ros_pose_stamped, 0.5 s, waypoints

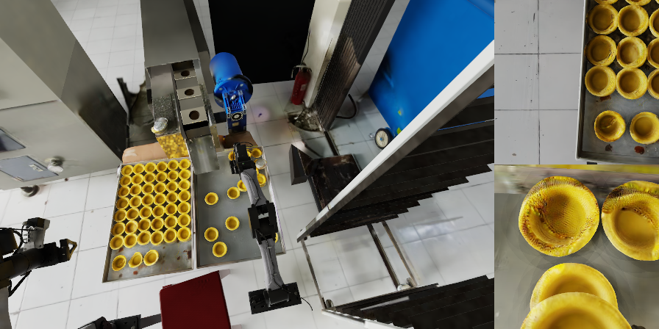R 619 -279 66, 57 4 -82, 7 -100 0, 60. L 275 378 294, 44 2 -90, 3 -100 -1, 92. Camera 45 -217 1062, 49 -9 -87, -18 -98 0
right_pose: {position: {x: 0.6187, y: -0.2786, z: 0.0655}, orientation: {x: -0.954, y: -0.034, z: -0.298, w: 0.012}}
right_gripper: {position: 0.0600}
left_pose: {position: {x: 0.2749, y: 0.3778, z: 0.2938}, orientation: {x: -0.974, y: -0.016, z: -0.227, w: 0.007}}
left_gripper: {position: 0.0920}

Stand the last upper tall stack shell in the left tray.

right_pose: {position: {x: 0.5570, y: -0.2828, z: 0.1514}, orientation: {x: -0.946, y: -0.035, z: -0.323, w: 0.013}}
right_gripper: {position: 0.0577}
left_pose: {position: {x: 0.2748, y: 0.3777, z: 0.2940}, orientation: {x: -0.974, y: -0.015, z: -0.227, w: 0.007}}
